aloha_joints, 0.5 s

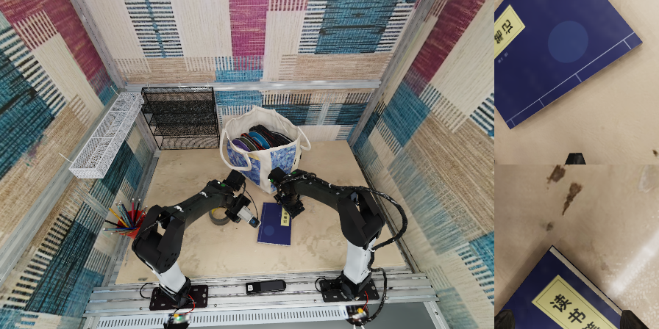R joints 33 110 80 -59 9 91, 314 -130 43, 13 -12 -98, -84 -54 -4, 77. L joints -34 97 67 -43 23 102, 268 50 79, 2 -48 -88, -65 66 -37, 0. Camera -133 66 869, 65 -2 -76, -4 -100 0
[-0.591, 1.701, 1.178, -0.746, 0.403, 1.780, 0.00, 0.584, 1.918, 1.396, -1.022, 0.164, 1.592, 0.79]

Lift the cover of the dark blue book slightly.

[-0.625, 1.734, 1.119, -0.640, 0.461, 1.777, 0.00, 0.567, 1.630, 1.157, -1.049, 0.024, 1.175, 0.42]
